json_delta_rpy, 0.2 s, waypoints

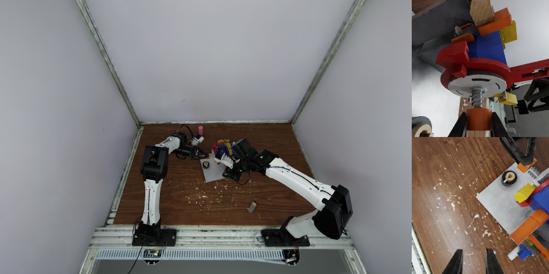R 245 -33 188, 20 50 -84, 88 -47 -7, 26. L 388 63 115, -20 -97 -16, -38 -8 92, 27. Camera -130 49 910, 64 2 -77, 0 -100 -2

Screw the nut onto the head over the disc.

{"right": {"position": {"x": 0.0, "y": 0.1, "z": -0.1}}, "left": {"position": {"x": 1.7, "y": -4.9, "z": -0.9}, "rotation": {"roll": 0.4, "pitch": -0.1, "yaw": -0.1}, "grip": 0.15}}
